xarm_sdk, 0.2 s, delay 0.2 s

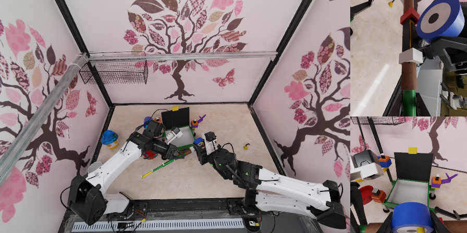R 221 -59 274, 85 44 -29, 45 -89 -5, 48. L 184 30 230, -15 -85 -51, -59 -33 73, 15. Camera -125 60 888, 64 -1 -77, -3 -100 -1
right.set_servo_cartesian([221.3, -59.2, 274.1, -170.3, -73.1, 17.3])
right.set_gripper_position(431)
left.set_servo_cartesian([184.0, 30.0, 229.9, 124.7, -26.8, -27.6])
left.set_gripper_position(135)

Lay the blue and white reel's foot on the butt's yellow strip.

right.set_servo_cartesian([221.7, -51.0, 272.3, -170.3, -73.0, 18.0])
right.set_gripper_position(38)
left.set_servo_cartesian([184.9, 30.9, 229.1, 125.2, -26.7, -27.7])
left.set_gripper_position(0)
